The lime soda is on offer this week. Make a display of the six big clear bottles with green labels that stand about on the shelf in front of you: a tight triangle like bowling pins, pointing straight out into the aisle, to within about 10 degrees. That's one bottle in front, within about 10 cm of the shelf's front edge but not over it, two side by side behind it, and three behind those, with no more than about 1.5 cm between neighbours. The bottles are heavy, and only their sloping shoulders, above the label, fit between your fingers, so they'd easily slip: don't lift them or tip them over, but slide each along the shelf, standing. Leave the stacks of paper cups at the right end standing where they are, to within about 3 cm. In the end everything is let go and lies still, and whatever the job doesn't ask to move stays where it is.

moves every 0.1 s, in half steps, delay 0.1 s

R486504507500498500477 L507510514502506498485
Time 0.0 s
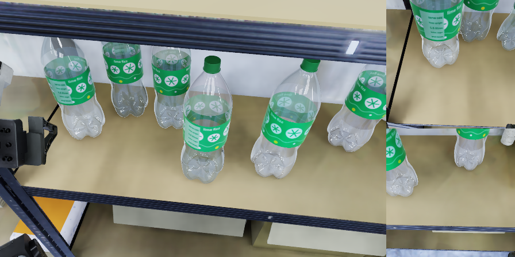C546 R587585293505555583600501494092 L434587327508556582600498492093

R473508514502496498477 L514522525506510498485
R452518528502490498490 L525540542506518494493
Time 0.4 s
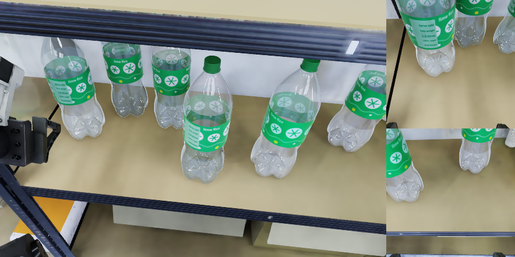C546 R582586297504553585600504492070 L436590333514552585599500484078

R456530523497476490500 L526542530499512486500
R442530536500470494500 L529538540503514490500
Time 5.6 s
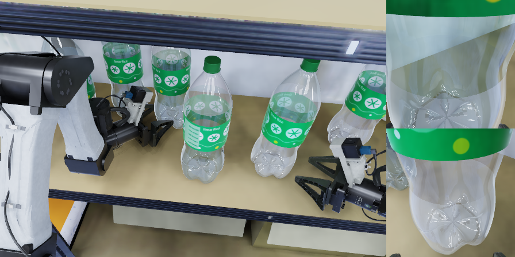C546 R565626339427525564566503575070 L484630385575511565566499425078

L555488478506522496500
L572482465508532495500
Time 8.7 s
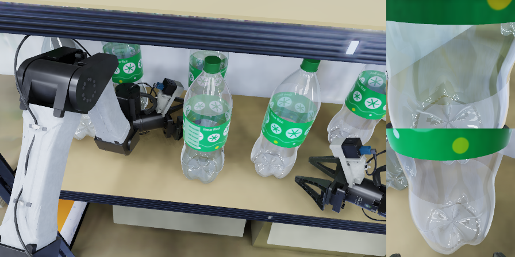C546 R565627339427525564566503575070 L506630388592510539539499408078

R483516515 L459498481498496498514
R475522516498500504500 L434498469498488498507
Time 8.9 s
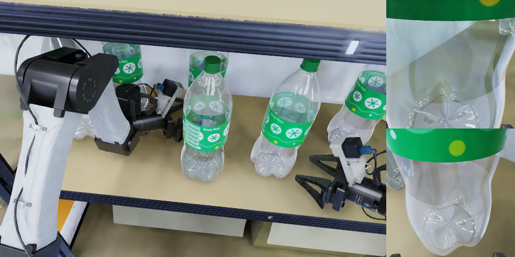C546 R566626341428524565567499575070 L506631386592510538538499408088

R467524510493498509500 L415492464498480498500
R470524502487500511500 L416482470498478500500
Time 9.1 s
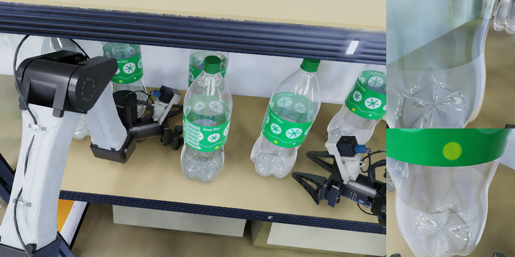C546 R565627343428522565566494575070 L503633381592511538539497408092

R470520498487500509500 L412468478500472500500
R472514500491500509500 L408468477502468502500
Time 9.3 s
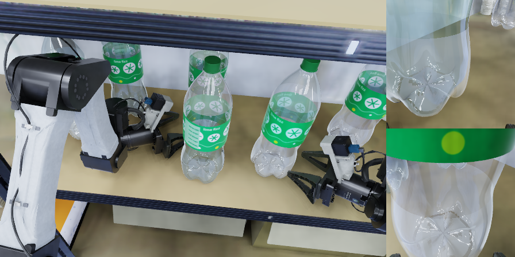C546 R563628344427522565566496575070 L498634376591512540541495409092

R470514500491498509500 L406468473502464504500
R477516494488500507500 L425468493504468504500
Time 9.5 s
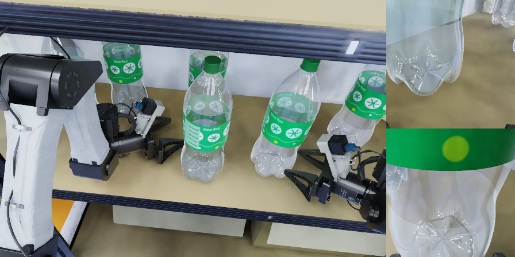C546 R561629346427521565566496575070 L493634371589514544545493411092

R480512495490500507500 L423466495506464506500
R482506497494500504500 L417466488509462507500
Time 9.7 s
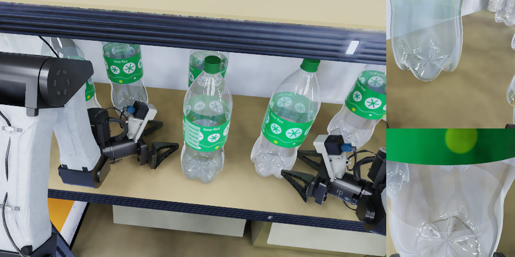C546 R560629346426520565566498575070 L489633368586515548549492413092

R478510496492498505500 L404466477507456508500
R480508495494498504500 L423468493509464507500
